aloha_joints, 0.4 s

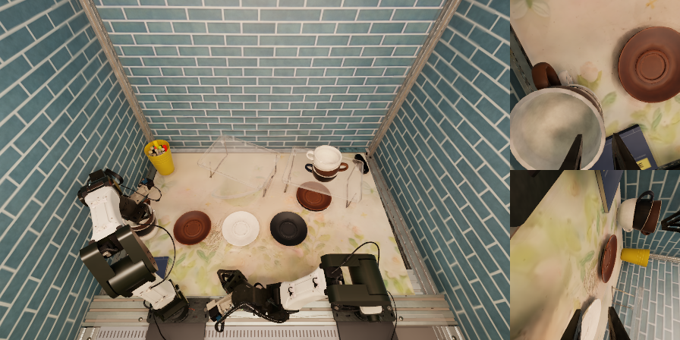R joints 90 112 49 34 35 -73, 95 165 74, 57 72 -40, 25 32 92, 27. L joints 36 91 78 -68 16 60, 280 452 160, 29 -13 -95, -42 -91 0, 27. Camera -132 57 892, 65 -1 -76, -1 -100 0
[0.627, 1.584, 1.358, -1.185, 0.275, 1.042, 0.28, 1.577, 1.958, 0.855, 0.589, 0.605, -1.268, 0.28]

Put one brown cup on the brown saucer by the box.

[0.622, 1.586, 1.225, -1.093, 0.247, 1.051, 0.29, 1.577, 1.958, 0.856, 0.589, 0.605, -1.268, 0.29]
